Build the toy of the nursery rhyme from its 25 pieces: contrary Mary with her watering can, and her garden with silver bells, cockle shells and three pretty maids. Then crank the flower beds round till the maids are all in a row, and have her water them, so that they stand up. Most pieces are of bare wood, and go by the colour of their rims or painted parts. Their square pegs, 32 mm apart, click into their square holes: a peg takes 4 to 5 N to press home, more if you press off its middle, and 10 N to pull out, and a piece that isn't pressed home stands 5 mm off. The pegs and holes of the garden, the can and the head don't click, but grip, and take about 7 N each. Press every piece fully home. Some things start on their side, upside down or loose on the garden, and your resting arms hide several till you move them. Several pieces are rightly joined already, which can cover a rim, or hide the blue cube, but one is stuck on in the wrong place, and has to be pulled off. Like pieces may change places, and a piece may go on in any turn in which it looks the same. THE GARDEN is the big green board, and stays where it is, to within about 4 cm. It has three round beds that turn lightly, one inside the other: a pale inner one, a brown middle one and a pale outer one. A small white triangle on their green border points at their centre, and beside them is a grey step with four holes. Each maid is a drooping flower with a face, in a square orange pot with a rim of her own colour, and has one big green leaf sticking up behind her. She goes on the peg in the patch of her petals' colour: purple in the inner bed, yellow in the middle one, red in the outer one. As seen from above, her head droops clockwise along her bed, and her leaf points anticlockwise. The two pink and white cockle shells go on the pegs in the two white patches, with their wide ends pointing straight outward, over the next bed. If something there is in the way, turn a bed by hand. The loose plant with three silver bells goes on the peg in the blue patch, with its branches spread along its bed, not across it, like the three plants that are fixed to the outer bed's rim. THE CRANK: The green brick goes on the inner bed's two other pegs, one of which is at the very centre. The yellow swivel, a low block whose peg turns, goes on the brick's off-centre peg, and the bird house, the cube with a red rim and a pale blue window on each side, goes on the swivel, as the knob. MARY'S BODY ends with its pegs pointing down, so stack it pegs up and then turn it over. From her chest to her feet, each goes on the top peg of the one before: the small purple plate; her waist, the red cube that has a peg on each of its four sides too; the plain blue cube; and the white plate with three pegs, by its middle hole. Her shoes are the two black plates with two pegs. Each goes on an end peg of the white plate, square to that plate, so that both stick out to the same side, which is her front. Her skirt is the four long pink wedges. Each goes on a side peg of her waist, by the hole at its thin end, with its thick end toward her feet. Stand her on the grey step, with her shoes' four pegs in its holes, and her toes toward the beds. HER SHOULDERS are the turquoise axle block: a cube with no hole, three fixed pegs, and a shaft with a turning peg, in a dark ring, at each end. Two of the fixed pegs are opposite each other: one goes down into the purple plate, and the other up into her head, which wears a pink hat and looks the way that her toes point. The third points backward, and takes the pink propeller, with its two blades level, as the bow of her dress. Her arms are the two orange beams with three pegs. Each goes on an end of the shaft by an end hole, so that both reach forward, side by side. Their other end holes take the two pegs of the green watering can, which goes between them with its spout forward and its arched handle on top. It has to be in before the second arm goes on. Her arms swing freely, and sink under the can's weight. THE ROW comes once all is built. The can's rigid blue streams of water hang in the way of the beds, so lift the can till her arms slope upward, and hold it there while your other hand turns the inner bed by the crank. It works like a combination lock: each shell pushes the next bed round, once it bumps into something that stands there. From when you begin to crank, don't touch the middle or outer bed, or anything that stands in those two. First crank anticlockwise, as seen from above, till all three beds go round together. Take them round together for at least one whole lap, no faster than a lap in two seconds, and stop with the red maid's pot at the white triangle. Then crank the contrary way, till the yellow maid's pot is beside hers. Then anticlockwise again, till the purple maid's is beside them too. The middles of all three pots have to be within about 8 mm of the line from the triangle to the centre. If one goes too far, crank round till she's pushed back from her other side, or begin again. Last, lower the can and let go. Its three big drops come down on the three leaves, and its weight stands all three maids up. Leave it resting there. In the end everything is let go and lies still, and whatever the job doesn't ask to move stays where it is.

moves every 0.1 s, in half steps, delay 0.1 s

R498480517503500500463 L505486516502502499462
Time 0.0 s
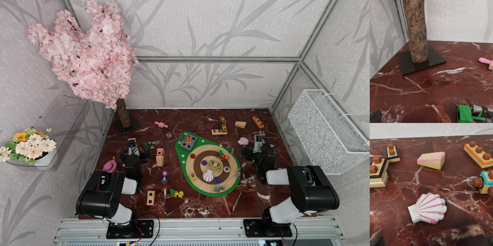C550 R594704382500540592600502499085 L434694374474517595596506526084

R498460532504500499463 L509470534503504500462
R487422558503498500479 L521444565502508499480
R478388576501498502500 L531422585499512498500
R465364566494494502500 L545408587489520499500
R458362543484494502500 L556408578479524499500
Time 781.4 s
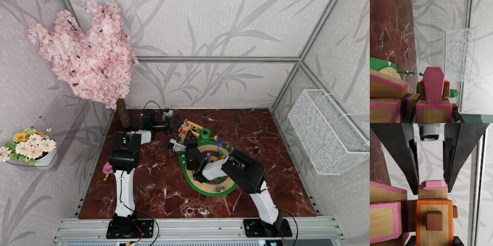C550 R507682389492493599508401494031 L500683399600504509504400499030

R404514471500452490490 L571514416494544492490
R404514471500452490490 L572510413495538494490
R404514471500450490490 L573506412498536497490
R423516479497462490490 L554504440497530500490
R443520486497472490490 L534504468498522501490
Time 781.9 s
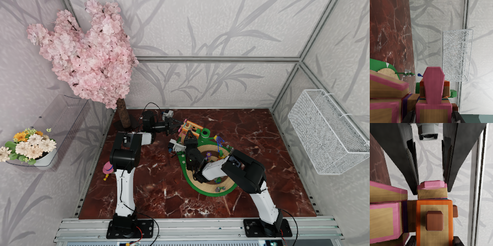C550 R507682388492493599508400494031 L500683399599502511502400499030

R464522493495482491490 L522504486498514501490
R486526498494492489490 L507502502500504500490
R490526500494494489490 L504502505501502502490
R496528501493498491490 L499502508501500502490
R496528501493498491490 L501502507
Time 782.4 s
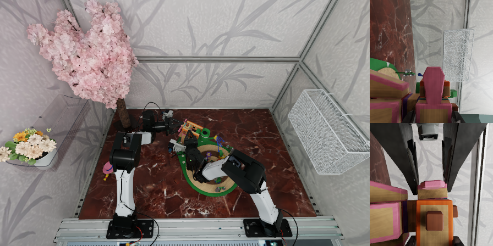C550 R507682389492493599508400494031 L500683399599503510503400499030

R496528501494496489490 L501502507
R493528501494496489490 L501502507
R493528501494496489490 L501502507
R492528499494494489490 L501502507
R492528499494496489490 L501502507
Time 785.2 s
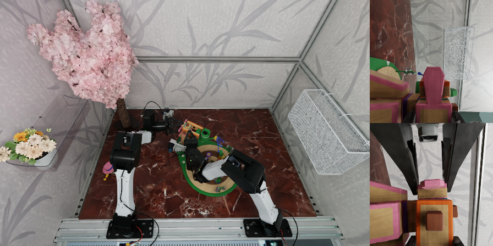C550 R507683388493491599511401492031 L500683399600503508503400498030

R502516499513500526490 L498502504
R502516499513500526490 L498502504
R502516499511500524490 L498502504
R502514499509500521490 L498502504
R502514499506500518490 L498502504
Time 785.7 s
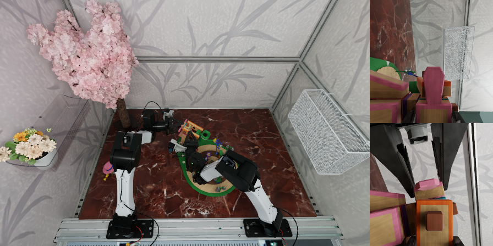C550 R507683388494483598524404485031 L500683399600503508503400498030

R502514499504500512490 L498502504
R502512499502500509490 L498502504
R502512499502500506490 L498502504
R502512499502500506490 L498502504
R502512499502502506490 L498502504
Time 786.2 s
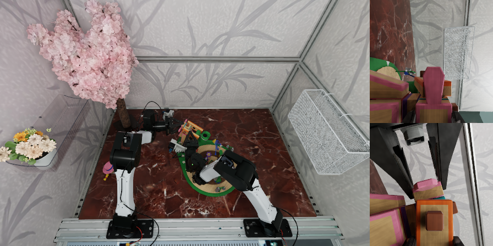C550 R507683388494483598526405485031 L500683399600503508503400498030

R502512499502502506490 L498502504
R502512499 L498502504
R502512499 L498502504
R502512499 L498502504
R502512499 L498502504
R502512499 L498502504
R502512499 L498502504
R495494497506496511490 L499502498499500498490
R489474496511492514490 L500502490497504500490
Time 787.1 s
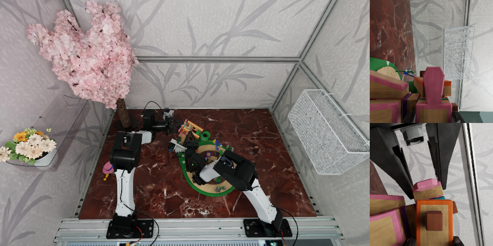C550 R507683388494482598526405484031 L500683399600503508503400498030

R485464494514490517490 L500502487497506500490
R482452494516488520490 L501502482497510500490
R484452492516490520514 L501502482497510500514
R484452492515490519511 L501502482497508500514
R485454494515490519510 L499502483497508500513
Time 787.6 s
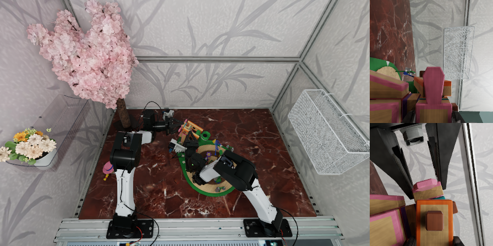C550 R507684389493483598526404485042 L500683400599503511503400498043

R487450493516490523500 L501502479496512498500
R487450493516490523500 L502502473496514498500
R487450493516490523500 L502502473496516498500
R487450493516490523500 L493504472496516498500
R487450493516490523500 L487504470496516498500
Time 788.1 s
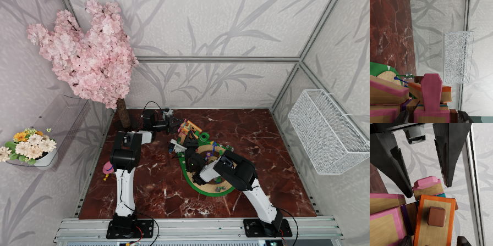C550 R507684389493483598526405485042 L500683401599503512503400498043

R488452484515490519500 L472502468496512498500
R490454477514492517500 L458502466496508498500
R494458467510494513500 L446502464496502498500
R497460457508496507500 L443492463499498498500
R505464448503498500500 L453480463500498497500
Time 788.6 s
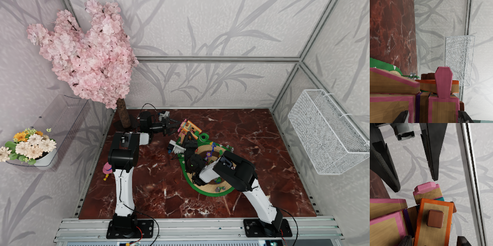C550 R504685384488483598526404487042 L492688400598504519504400503043

R512458447500500497500 L466466466505500496500
R519456450499504496500 L480460468508504497500
R518466455497506492500 L491464469506510498500
R518476471496508495500 L497468470504512499500
R519482485498508497500 L498472468504514499500
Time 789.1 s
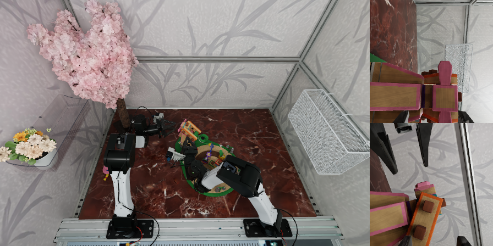C550 R503683376485487598522403490042 L489686400597504524503400501043

R519482495500508500500 L498474468503514498500
R519478498501506502500 L500474467502514499500
R519474498502506503500 L500476467502514499500
R517472499502506503500 L500476467502514499500
R517472499504506505500 L500476467502514499500
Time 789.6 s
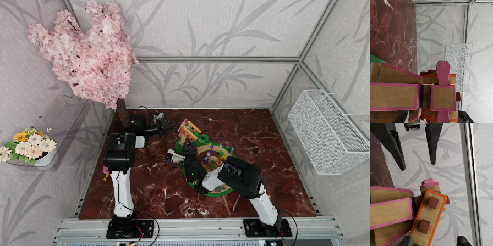C550 R503684375485488598520402491042 L489686400597503524503400501043

R517470499504506505500 L500476467502514499500
R517470499504506505500 L500476467502514499500
R517470499504506505500 L500476467502514499500
R517470499505506506500 L500476467502516499500
R519470498505506506500 L499480470502514499500
R517470499505506506500 L500490474502514499500
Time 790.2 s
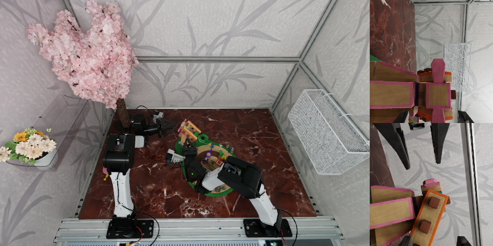C550 R503684375485489598519402492042 L488683399597503523503400499043

R519468498505506506500 L500500477499512498500
R519470498505506506500 L501502479499512498500
R517470499505506506500 L501502479499512498500
R519468498505506506500 L500500480499510498500
R519468498505506506500 L500500480499510498500
R517470499505506506500 L500500480499510498500
R517470499505506506500 L501498482499510498500
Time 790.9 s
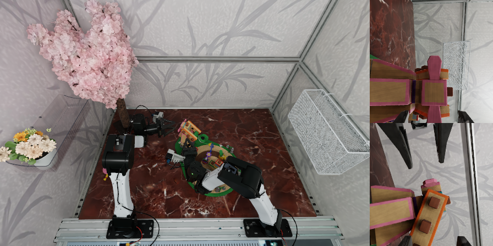C550 R503684375485489598519402492042 L488683399597503523503400500043

R517470499505506506500 L501498482499510498500
R517468499505506506500 L500498484500510500500
R519468498505506506500 L502498486500508500500
R516470498505504506500 L500498487500508500500
R514474499504504505500 L500496487500508500500
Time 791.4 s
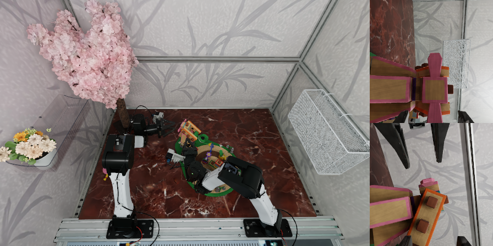C550 R504683375486488598519402491042 L488683398598503521503400500043

R514478499504504505500 L500496487500508500500
R514478499504504505500 L500496487500508500500
R514478499504504505500 L500496490500506500500
R514478499504504505500 L500496490500506500500
R514452489505502506500 L483474488499504498505
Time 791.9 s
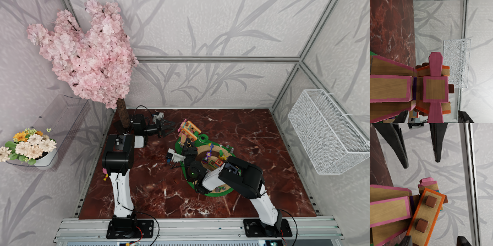C550 R504682375486488598519402491042 L488683398598503521503400500044

R511428479506500508500 L466454486496500498505
R499392498502488516508 L431434480484484500520
R482374519496474521508 L405426476473470501518
R477390561480460526505 L392448463461456508510
R473412592466448532500 L391476458456448515500
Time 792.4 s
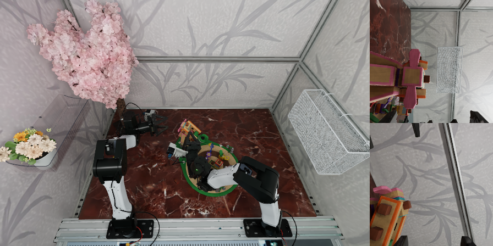C550 R505661376481484597532406491049 L474669395593505536503400505065

R482456600449446532500 L401520435449444522500
R485500588435444531500 L410552418445444530500
R493534562423446532500 L419578391444446539500
R502544544419450536500 L424586371447450549500
R515542526417458540500 L431596351450458557500
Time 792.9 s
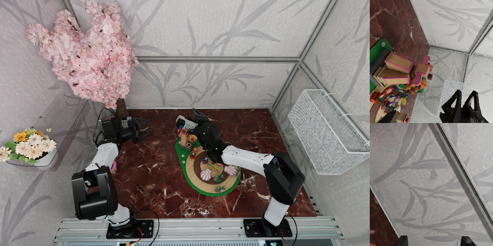C550 R510651396459505591550418527049 L455668380570532564515406530065

R525534513417464543500 L435604340453464563500
R532526498416472545500 L438612333455472569500
R536522487416476545500 L441614330454478571500
R540518476416482545500 L438612337456484577500
R542518469415486547500 L436608344459490578500
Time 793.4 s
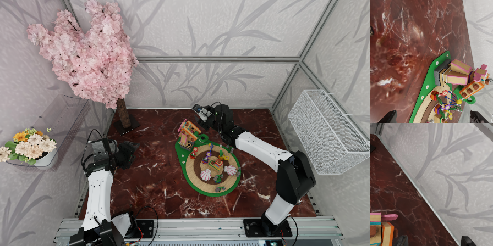C550 R521656400443534575563459566049 L441683348528568568546429553065

R544514463415490547500 L428600363463492580500
R543512458416492548500 L419594378465494581500
R543508451417496547500 L411578412472496581500
R543504448417498547500 L401566438477496581500
R541500445419500549500 L394544484489494577500
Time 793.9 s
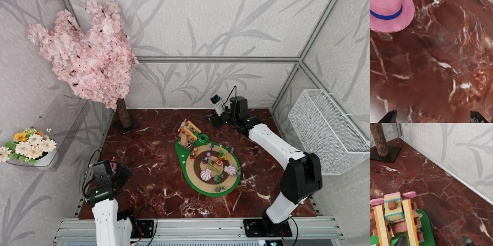C550 R533659396433549556568511572049 L426696330486579560569464563065

R540494444419500549500 L388528522498494572500
R538498442419502549500 L398506555511494560500
R537496443420502550500 L407492573518494549500
R532508447423504548500 L429482571521498537500
R527514451426504545500 L445478563524500527500
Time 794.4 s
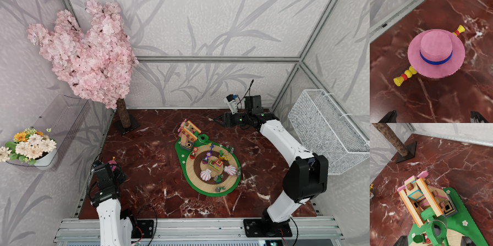C550 R544660390423550539563558552049 L411702337462570560574484565065

R519534460436502538500 L466472544521500517500
R513558465442500533500 L483470531516502510500
R505568473454496523500 L495478519509502505500
R498566481465496517500 L497488512505502503500
R494540492480494510500 L499492508
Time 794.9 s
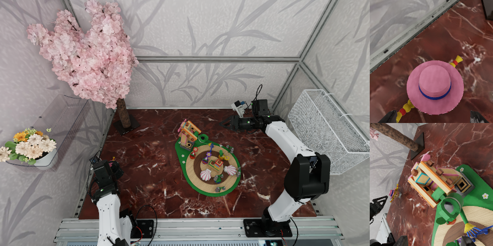C550 R547667385417548528555576534049 L408699341458564565575483564065

R493522495488496507500 L499492508
R494510499492496506500 L501494507
R494510499494496505500 L501496507
R494510499494496505500 L501496507
R494510499494496505500 L501496507
R496510501494496505500 L501498507
R496510501494496505500 L501498507
R496510501494496505500 L501498504
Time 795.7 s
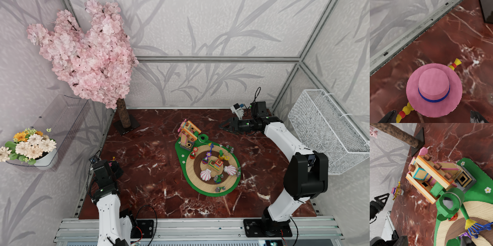C550 R546668384416547527554578533049 L408698342458562566575483564065

R496510501494498505500
R496508501495498504500
R498508501495498504500
R497510500495498504500
R497510500495498504500
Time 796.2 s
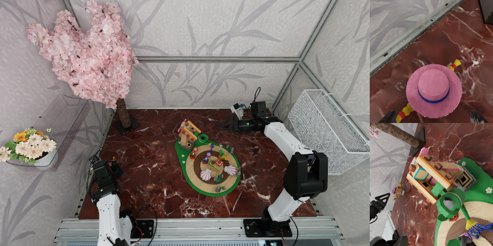C550 R546668384416547527554578533049 L408698342458562566575483564065

R497510500494498502500
R497510500494498502500
R499510498492498503500
R499510498492498503500 L500496503
R497512500492498503500 L500496503
R497512500492498503500 L500496503
R497510500494498502500 L500496503
R499510498494498502500 L500496503
R499512498492498503500 L500496503
R497512500494498502500 L500496503
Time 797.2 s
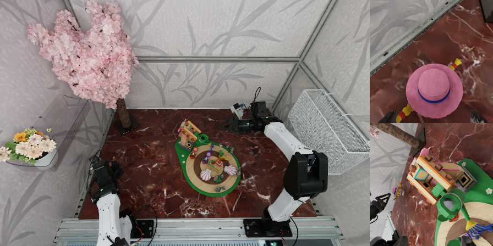C550 R546668385416546527553578533049 L408698342458563566575484564065

R497512500492498503500 L501496502
R499512498492498503500 L501496502
R499512498492498503500
R497512500494498502500
R499512498494498502500
R499512498494498502500
R499512498494498502500
R497512500494498502500
R497512500494498502500
R499510498494498502500
R499510498494498502500
R499510498494498502500
R499510498494498502500 L492510509
R499510498494498502500 L486520518
R499510498494498502500 L480528526
R499508498 L479530529
L483522524
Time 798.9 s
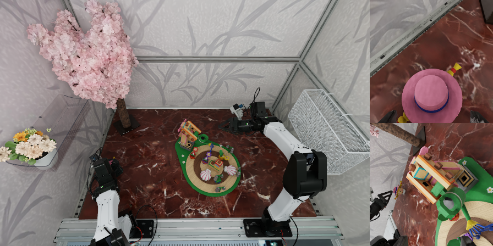C550 R546670384415546525552579532049 L406702346459564565575484564065

L485512517
L491510507
L496512501
L499514496
L499518493
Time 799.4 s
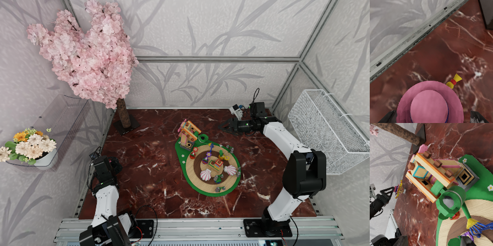C550 R546670384415546525552579531049 L404701348457561567575483564065

L501520492
L501520492
L501522492
L501522492
L501522492
L503522490
L503522490
L503522490
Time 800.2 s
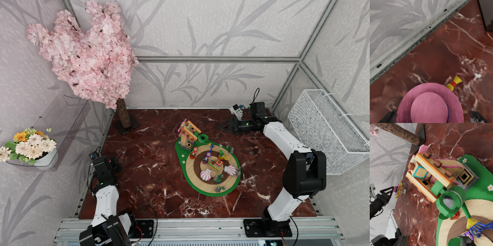C550 R546669384415546525552579531049 L404701348457561567575483564065

L503520490
L504520492
L504520492
L504520492
L504520492
L504520492
L504520492
L502516493
L502508496
hold
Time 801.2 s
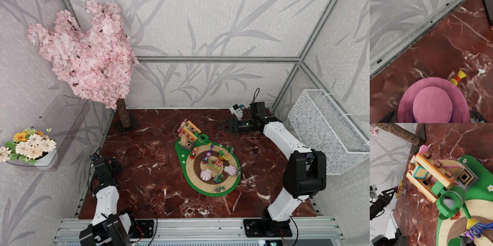C550 R546669384415546525552579531049 L404703347458562566575484564065

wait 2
L495506507
L490514513500498500500
L488516517
L490510516
L491500512
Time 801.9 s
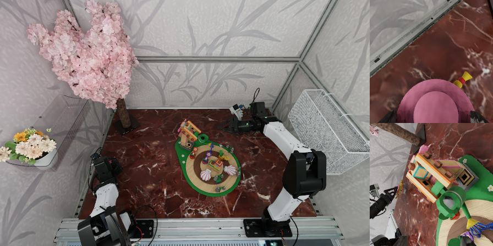C550 R546669384415546525552579531049 L403706350458563565575484564065

L497500505
hold
hold
hold
hold
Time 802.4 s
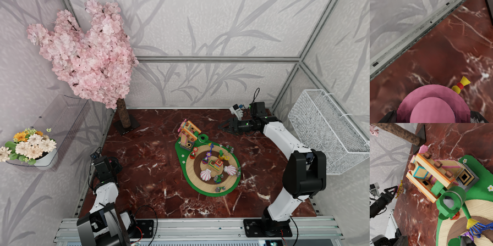C550 R546669384415546525552579531049 L403706350458562566575484564065

L500500500500500500460
L500500500500500500460
L500500500500500500460
L500500500500500500460
L500500500500500500460
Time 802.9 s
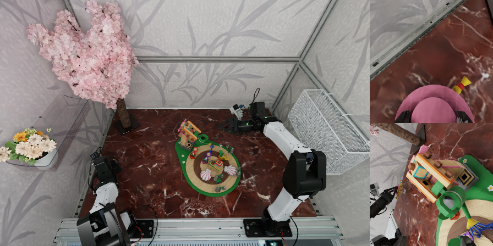C550 R546669384415546525552579531049 L403706350458562566575484564042

L500500500500500500460
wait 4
L504478505499502498490
L509458508499504498490
L542440534490518490490
L570428560484530482490
L607428578475542474490
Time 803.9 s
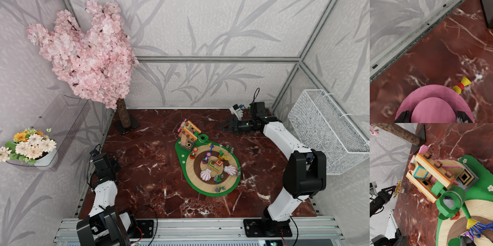C550 R546669384415546525552579531049 L408695358466565568581483557042

L630446576465546469490
L647458560458544469490
L651460550455540472490
L650454540457534481490
L648450534459530486490
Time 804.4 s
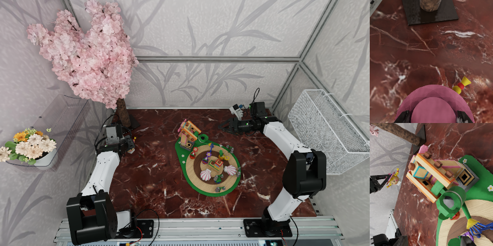C550 R546669384415546525552579531049 L436682377496579561592480532042

L647450525462524494490
L643448520467520500490
L636448515473514508490
L630446513480510513490
L624444515492502519490
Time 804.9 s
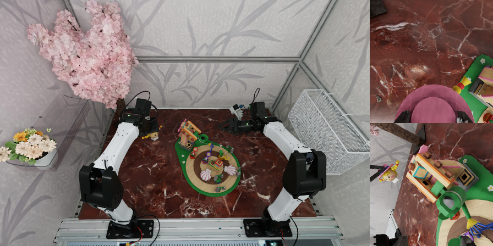C550 R546669384415546525552579531049 L466670387507585553597481517042

L619440516502496522490
L614436520516486523490
L610430523529478523490
L588440525538468519490
L571450528544460514490
